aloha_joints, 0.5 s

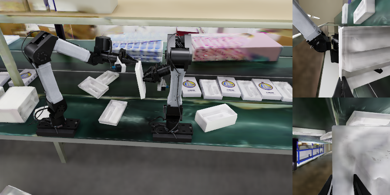R joints -1 87 52 -57 -66 88, 240 -127 150, 0 91 -40, -100 0 0, 34. L joints -40 88 51 23 49 99, 242 -88 241, 1 -99 -16, -3 16 -99, 2. Camera -703 -198 710, 80 5 -59, 6 -100 0
[-0.703, 1.527, 0.890, 0.399, 0.849, 1.725, 0.02, -0.013, 1.517, 0.912, -0.988, -1.155, 1.545, 0.36]

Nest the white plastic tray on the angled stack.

[-0.704, 1.527, 0.890, 0.397, 0.851, 1.725, 0.00, -0.013, 1.513, 0.907, -0.984, -1.156, 1.550, 0.32]
